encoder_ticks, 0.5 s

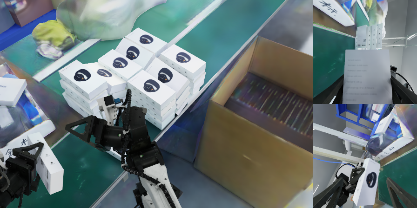R joints -29 27 19 1 -58 66, 241 -199 254, 87 49 -5, 12 -31 -94, 94. L joints -37 84 49 11 29 -71, 294 -94 203, 35 -87 -36, 1 -38 93, 79. Camera -203 -6 912, 40 -48 -78, -77 -63 -1
1721,2350,2269,2063,1390,2797,94,1625,3004,2604,2177,2373,1244,79

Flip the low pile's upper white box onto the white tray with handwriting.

1649,2323,2294,1801,1479,2389,94,1558,2994,2642,1941,2117,1396,68
